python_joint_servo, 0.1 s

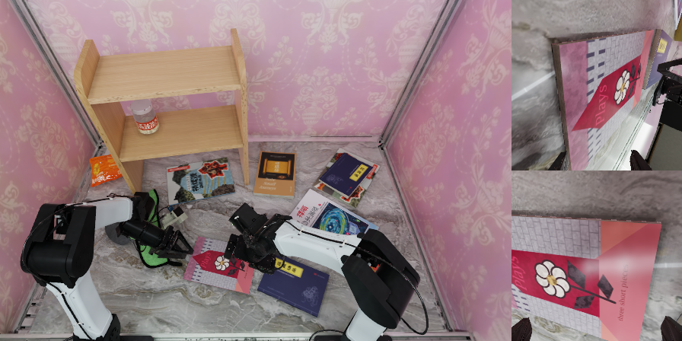R joints 49 96 60 -36 -9 63, 216 -24 52, 8 33 -94, -21 -92 -34, 91. L joints -4 107 56 -53 53 14, 246 149 42, -20 -78 -59, -10 -58 81, 47. Camera -121 -53 877, 63 0 -78, 0 -100 0
right.servo_j([0.850, 1.667, 1.050, -0.632, -0.155, 1.101])
right.gripper.move(0.091)
left.servo_j([-0.072, 1.864, 0.982, -0.927, 0.924, 0.245])
left.gripper.move(0.047)

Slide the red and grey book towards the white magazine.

right.servo_j([0.856, 1.706, 1.007, -0.553, -0.148, 1.096])
left.servo_j([-0.090, 1.902, 0.937, -0.826, 0.926, 0.199])
left.gripper.move(0.046)
